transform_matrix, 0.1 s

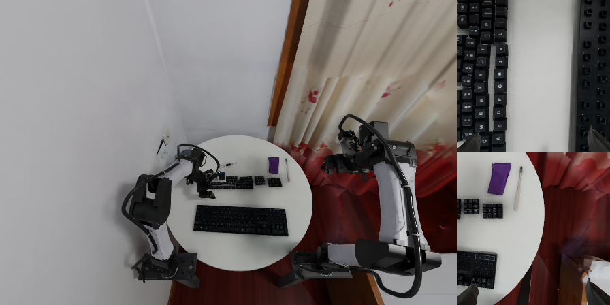R 275 -347 319, 46 2 -89, 3 -100 -1, 92. L 327 140 82, -1 -49 -87, -100 0 2, 91. Camera -127 53 883, 65 1 -76, -1 -100 -2
right matrix: 0.886 0.032 0.463 0.275 0.024 -0.999 0.023 -0.347 0.464 -0.009 -0.886 0.319; gripper: 0.092
left matrix: 0.010 -1.000 -0.014 0.327 -0.871 -0.002 -0.492 0.140 0.492 0.017 -0.871 0.082; gripper: 0.091

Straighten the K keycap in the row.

right matrix: 0.885 0.034 0.464 0.275 0.026 -0.999 0.023 -0.347 0.465 -0.008 -0.885 0.319
left matrix: 0.008 -1.000 -0.011 0.319 -0.870 -0.002 -0.493 0.144 0.493 0.013 -0.870 0.087; gripper: 0.092
